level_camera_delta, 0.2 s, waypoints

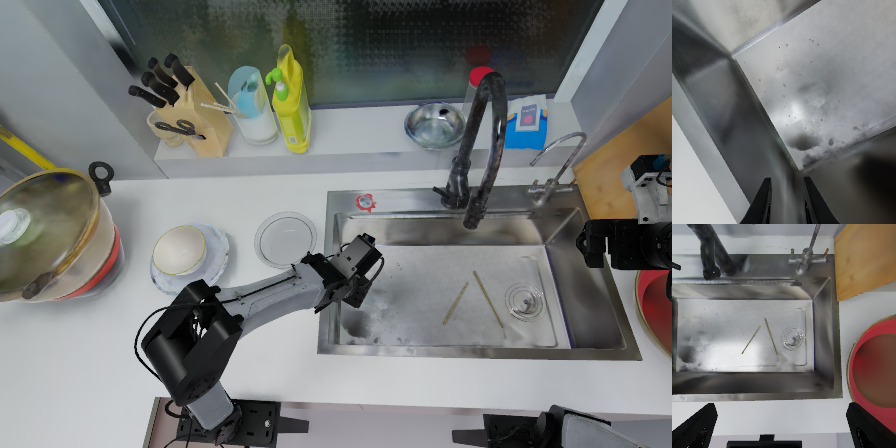R 370 542 249, 4 88 47, 100 -2 -5, 95. L -48 825 302, 10 94 34, 85 10 -51, 25. Camera 1068, -9 87 49, 99 10 0

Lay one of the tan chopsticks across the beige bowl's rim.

R500500500 L543516506505500494499
